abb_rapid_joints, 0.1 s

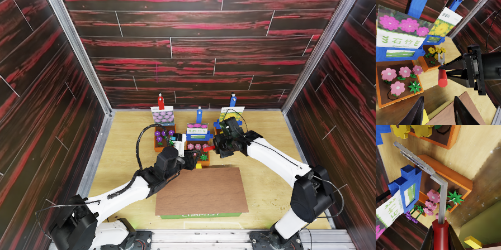R joints 30 96 76 -37 -7 101, 360 -68 162, 40 38 -83, -82 -26 -51, 18. L joints -43 73 40 13 1 -34, 300 26 214, 67 -65 -34, -42 -72 55, 40. Camera -116 53 914, 63 0 -78, 0 -100 0
T_ROB_R: MoveAbsJ [30.0,96.2,76.5,-37.1,-7.4,101.5], vmax, fine, tool0;
T_ROB_R: g_MoveTo 18.3;
T_ROB_L: MoveAbsJ [-43.2,72.8,40.4,12.7,1.4,-34.4], vmax, fine, tool0;
T_ROB_L: g_MoveTo 40.2;

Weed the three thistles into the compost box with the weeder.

T_ROB_R: MoveAbsJ [31.3,96.7,78.4,-36.0,-7.1,102.2], vmax, fine, tool0;
T_ROB_R: g_MoveTo 5.3;
T_ROB_L: g_MoveTo 39.6;
